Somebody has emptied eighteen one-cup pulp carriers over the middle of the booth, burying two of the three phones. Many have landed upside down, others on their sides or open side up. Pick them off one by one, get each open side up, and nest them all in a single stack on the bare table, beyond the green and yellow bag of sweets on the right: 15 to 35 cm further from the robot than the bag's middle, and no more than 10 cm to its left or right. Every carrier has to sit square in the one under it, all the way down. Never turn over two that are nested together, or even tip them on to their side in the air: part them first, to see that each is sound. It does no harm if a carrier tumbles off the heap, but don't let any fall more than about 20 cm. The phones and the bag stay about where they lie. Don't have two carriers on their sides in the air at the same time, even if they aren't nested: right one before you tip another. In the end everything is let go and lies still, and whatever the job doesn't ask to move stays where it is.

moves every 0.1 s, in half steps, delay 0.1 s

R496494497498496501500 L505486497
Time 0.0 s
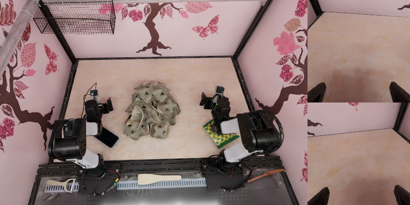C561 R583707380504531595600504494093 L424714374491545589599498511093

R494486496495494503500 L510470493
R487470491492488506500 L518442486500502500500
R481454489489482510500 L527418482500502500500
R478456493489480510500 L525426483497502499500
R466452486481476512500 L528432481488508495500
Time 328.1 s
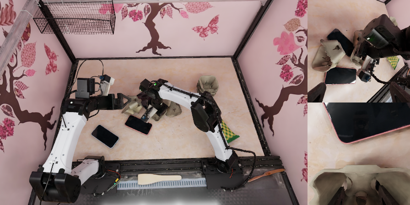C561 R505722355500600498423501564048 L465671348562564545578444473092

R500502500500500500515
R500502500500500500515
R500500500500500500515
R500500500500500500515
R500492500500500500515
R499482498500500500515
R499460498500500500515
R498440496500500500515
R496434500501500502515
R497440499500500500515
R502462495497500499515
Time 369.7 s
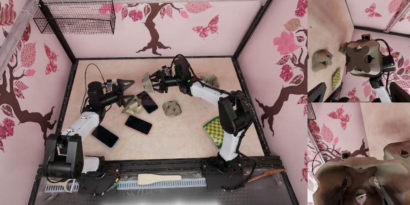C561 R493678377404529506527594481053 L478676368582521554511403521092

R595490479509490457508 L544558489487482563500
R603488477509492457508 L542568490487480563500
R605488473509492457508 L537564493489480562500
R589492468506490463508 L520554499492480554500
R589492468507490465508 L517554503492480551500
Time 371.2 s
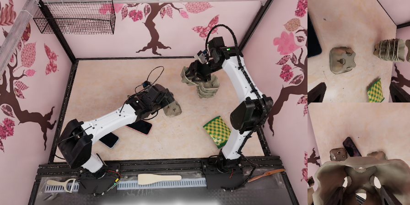C561 R545672381443581515582558499053 L516687358541570559575437522092

R587524480497492463508 L512560494498482553500
R588524482498492461508 L509562491498482557500
R588524484500492460508 L506566490500482561500
R575520484498494465508 L497560490500482556500
R571520484500494464508 L490564489500484556500
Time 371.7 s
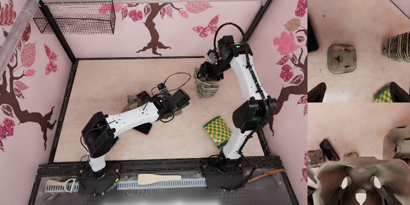C561 R562674382463591518593537502053 L528692356522576561586455525092

R562518484501494466508 L479560490500484556500
R557516484500496469508 L479554495501484555500
R546512481499496476508 L470548495500486549500
R539512480499498476508 L466548490500488549500
R532510479500498478508 L463544490500490549500
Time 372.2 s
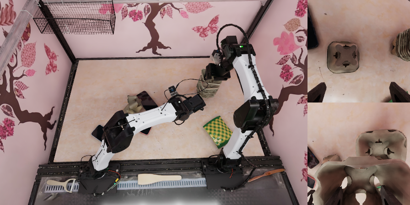C561 R573677383480596520598519505053 L534698355506579561592471528092

R529508478501498479508 L468542494502490548500
R528502479502498481508 L465546493501490547500
R524500481503496483508 L462546492501490547500
R517498480503498487508 L459540494501492542500
R516502478503498487508 L461536493501492542500
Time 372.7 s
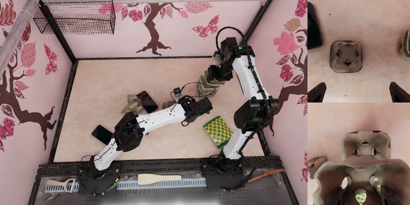C561 R578679383492597522600507505053 L536701354495579561594482531092

R516502478502498486508 L461536493502494544500
R511500478501498488508 L462534497503494541500
R505496479501496493508 L457534495501496538500
R501496479498496496508 L454530494502496535500
R497496477499496498508 L456526498502496530500
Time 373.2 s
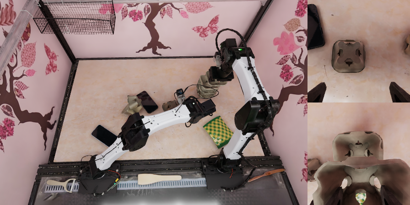C561 R581680383498597524600501505053 L537702354489578561594489532092

R497496477497498499508 L459524499504496529500
R497496477497498499508 L462524499503496528500
R496494479497498499508 L465524498502496526500
R498498483497498499508 L474518498501498520500
R498504487496500500508 L483506497499498512500
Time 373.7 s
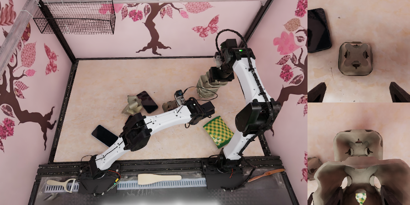C561 R580679382498597525600500506053 L533705354480576561594498533092

R500506491496500500508 L493494499
R500504496497500499508 L497494499
R499504498498500501508
R500502500498500501508 L499506498
R501502502500500500508 L500506500
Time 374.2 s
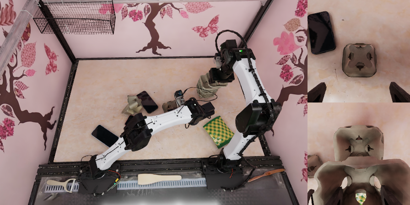C561 R580679380498597523600500507053 L532705354478575562594500534092

R499502503500500500508 L500506500
R499500503500500500508 L500504500
R499500503500500500508 L500504500
R499500503500500500508 L500504500
R499500503500500500508 L500504500
R499500503500500500508 L501504497
R499500503500500500508 L501504497
R499500503500500500508 L501504497
R499500503500500500508
R499500503500500500508 L499504498
R501500502500500500508 L499504498
R502500504500500500508
R502500504501500502508
R501502502500500500508
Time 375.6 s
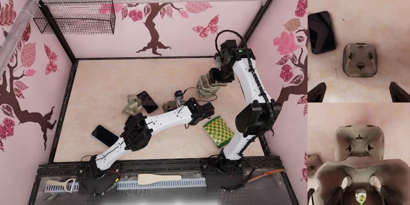C561 R580679380498597523600500507053 L531705354477575562594501534092

R501502502500500500508
R501502502500500500508
R501508515500500500508 L499510507
R499512530500500500508 L497518517
R497528551500500500508 L498540535501502497500
R498538562502498499508 L497550551500502496500
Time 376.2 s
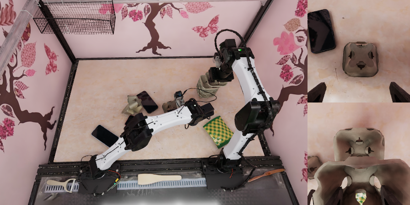C561 R580680383498598522600500507053 L531707354477576561594502533092

R497532551503498501508 L496542549499502494500
R499534537504498500508 L502532548501502493500
R500530527507500501508 L507526541503504492500
R500532522506500499508 L509526536504504494500
R500534513502500499508 L506524529502504495500
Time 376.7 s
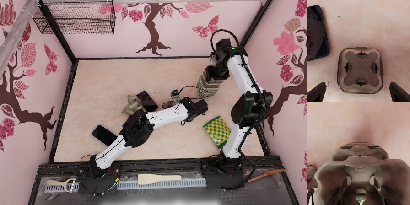C561 R579687390498597522600500508054 L529716361478577560594501534092

R502534508502500499508 L505518527
R500534504500500500508 L503512523
R500536500500500500508 L505508522
R501528502500500500508 L501510520
R501526502502500499508 L500510518
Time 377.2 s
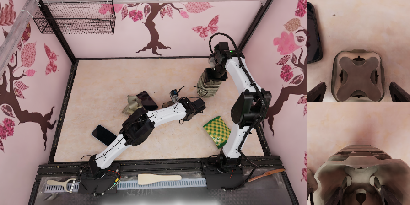C561 R579693391498597522600500508054 L529720364479577560594500533092

R500522500503500501508 L500510518
R502526499500500500508 L502508517
R501516497502500499508 L501504515502500499495
R500508500503500501508 L502502513502500499495
R501508497502500499508 L501498511502500499494
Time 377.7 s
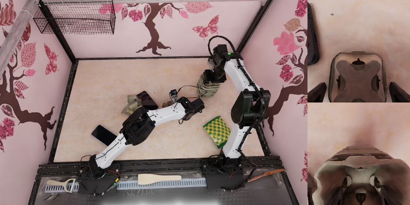C561 R579696392498597523600500508054 L528722366479577560595500533090

R501504497500500500508 L503494510504500498494
R501504497500500500508 L504492512504500498494
R500504496500500500508 L504492512504500498494
R500504496500500500508 L503492510504500498494
R501502497500500500508 L503492510504500498494
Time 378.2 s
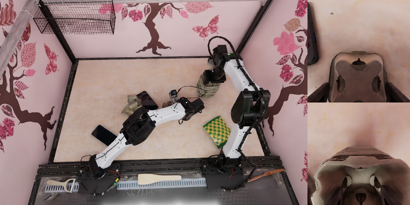C561 R579697392498597523600500508054 L528723366479577560595500533080

R500498496500500500508 L504492507504500498494
R502498495500500500508 L503492505502500499494
R502498495500500500508 L502492504502500499494
R502496495500500500508 L502494504502500499494
R502496495500500500508 L498498501500500500494
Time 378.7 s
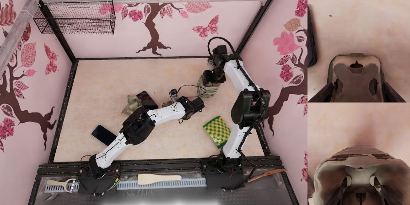C561 R579697392498597523600500508054 L529722367480577561595499532069

R500498496500500500508 L498498501500500500494
R500498496500500500508 L498498501500500500494
R501498497500500500508 L500498500500500500495
R502498499500500500508 L500498500500500500495
R500498500500500500508 L500500500500500500507
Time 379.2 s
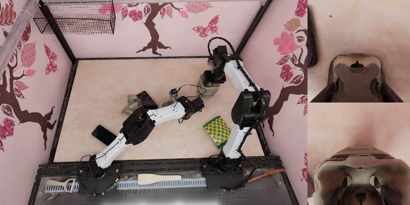C561 R579697392498597523600500508054 L529722367480577561595499532066

R499498498500500500508
R499498498500500500508
R500498500500500500508
R502498499500502500495
R500498500500500500495
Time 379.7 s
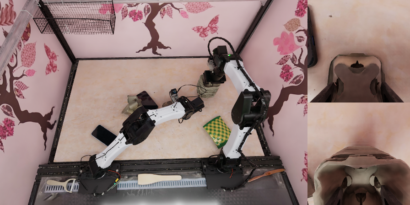C561 R579697392498597523600500508053 L529722367480577561595499532066

R500498500500500500494
R499498503500500500494
R500498504502500499494
R500496504503500501494
R500500500500500500500
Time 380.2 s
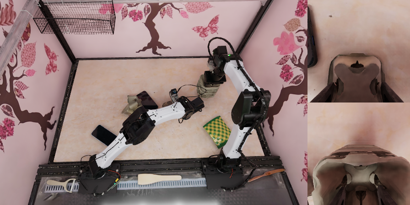C561 R579697391498598522600500508044 L529722367480577561595499532066

hold
hold
hold
R500484500 L500490500
R500468500 L500478500
R498436501500502504500 L500450500501500497500
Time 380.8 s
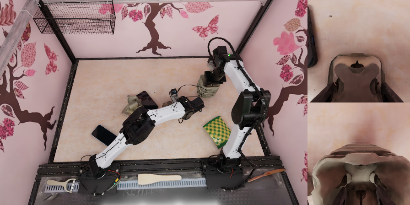C561 R579697390498598521600500508042 L529722367480577561595499532066

R493410504498502510500 L497424499500500496500
R485420497493504517500 L490404498500498487500
R476454488482504527500 L487384497500496478500
R473496478472506528500 L487380497500494473500
R463512476468508534500 L487374496499494462500
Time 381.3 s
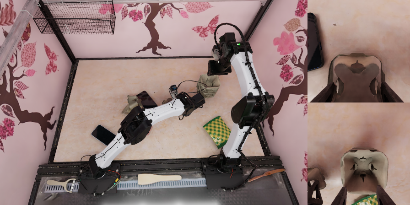C561 R578678392493596527600506508042 L528712368482577561594496534066

R452508477468508539500 L483382493498494456500
R452500482474508538500 L484402490497494459500
R442498483474510542500 L480406492499492453500
R430502477473510548500 L482408496500492446500
R416504476471512553500 L475414495499492440500
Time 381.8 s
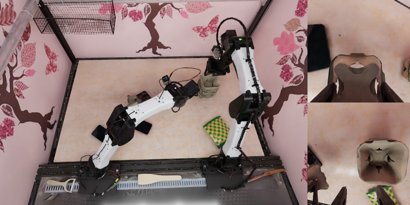C561 R571675388475596516597525502042 L523694369494579560590478538066

R407504476470512556500 L475410499500490435500
R398500476468512557495 L476414501503492431500
R390498473467510559495 L480422501504492428500
R383500470469510558494 L480438501504494428500
R384500471472510559494 L484444504504494428500
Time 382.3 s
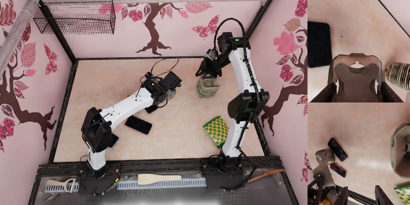C561 R557674384450586505586551489036 L512684369513579560575453546066

R415490483482510545494 L502450504505498444500
R416478489488510547495 L505452504507500443500
R411476489490512550500 L500454504508500437500
R399486482484512557500 L485462501508496433500
R392488481484510560500 L480454506510494427500
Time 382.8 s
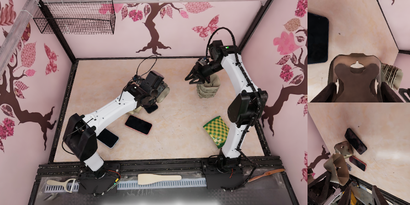C561 R542677378431572498570567475029 L504683370529574560556436552066

R396484490486510561500 L491448509514496426500
R404482497486512561500 L497450508515498423500
R415480501490510559500 L500454509515498425500
R425478502491508556500 L504454507515498425500
R436474506493506553500 L509454509518498426500
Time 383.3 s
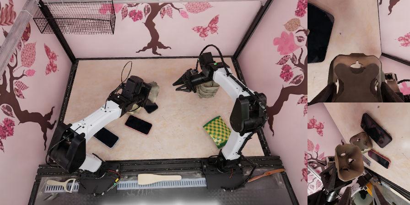C561 R526681373413550498546579459029 L494687371545562564526422557066

R443472507496506549500 L513456507520500425500
R454470506499504546500 L519462506521502435500
R460468505500500540500 L522462504522504446500
R467464506504498534500 L526454507523506457500
R472468503505498531500 L526452507520508469500
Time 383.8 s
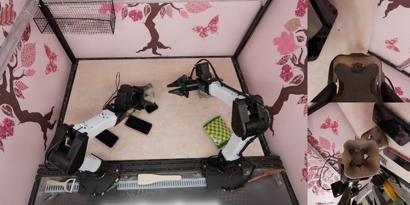C561 R518684373405530502525582449029 L491692371555547569499418557066

R477480498504496529500 L522458504515508477500
R480482497504496525500 L520460499513508482500
R483484497506494521500 L517464498512508485500
R486490498506494517500 L516470496511508486500
R487504496505494513500 L515472495510508488500
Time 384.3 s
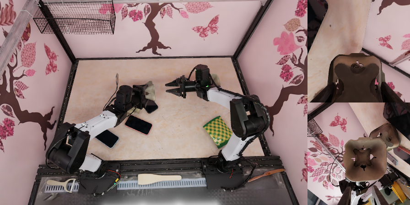C561 R516682373402519505514584448029 L493690373558540571493416553066

R488514495503492510500 L513476495508508489500
R488518495502492508500 L510478497507506492500
R489518497501492506500 L506482499506502495500
R491516496501492506500 L502488499
R491514496502492504500 L500492500
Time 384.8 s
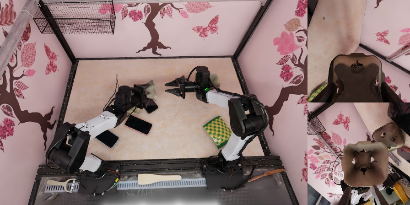C561 R515682373401515506510585449029 L495687372562535570491414551066

R492514493502492504500 L500494500
R492516493501492502500 L500496500
R493514495501494502500 L500496500
R495508496 L498496501
L498496501
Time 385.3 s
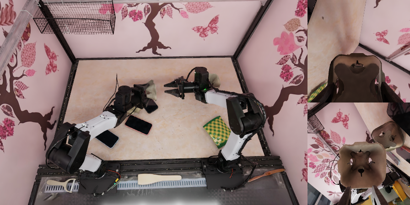C561 R514684373401514503510585449029 L495687372562535570491414551066

L498496501
hold
hold
hold
hold
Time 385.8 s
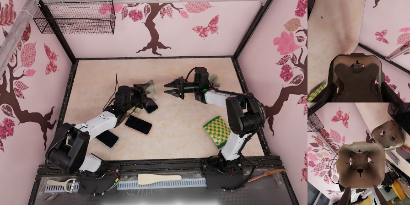C561 R514684373401513502510586450029 L495687372562534570490414550066

hold
R484496499499500503500
R468492498
R439498500498500505500
R424504505498502505500
R436502515501506506500
R443494525503510505500
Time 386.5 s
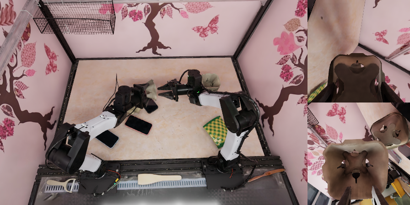C561 R504687369401512497512585449029 L494687372562534570490414550066

R448480534507512505500
R457476535509512504500
R467482528506510504500
R484484526505510504515
R494484528504510503515
